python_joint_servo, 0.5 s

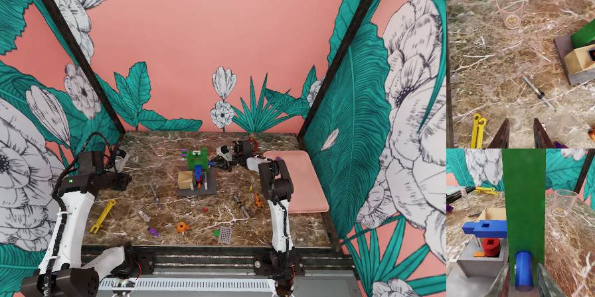R joints 15 132 85 4 -76 -42, 435 -18 102, -7 98 -16, 100 8 2, 29. L joints 11 61 65 -60 12 18, 270 323 221, 57 -10 -82, -18 -98 0, 28. Camera -122 -60 910, 63 -1 -78, 1 -100 2
right.servo_j([0.268, 2.296, 1.491, 0.074, -1.321, -0.740])
right.gripper.move(0.029)
left.servo_j([0.200, 1.068, 1.128, -1.041, 0.213, 0.321])
left.gripper.move(0.028)

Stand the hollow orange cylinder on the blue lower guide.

right.servo_j([0.267, 2.293, 1.472, 0.101, -1.317, -0.721])
right.gripper.move(0.030)
